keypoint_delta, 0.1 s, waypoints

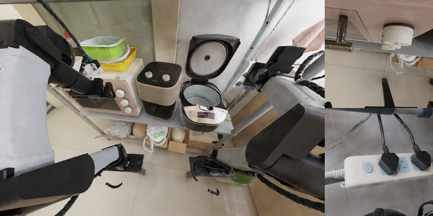R 450 256 443, 41 34 85, -16 94 -30, 0. L -263 258 292, 2 89 45, 100 -1 -3, 93. Camera 557, -2 76 65, 100 3 0

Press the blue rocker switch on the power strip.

R502498501504497500504497500
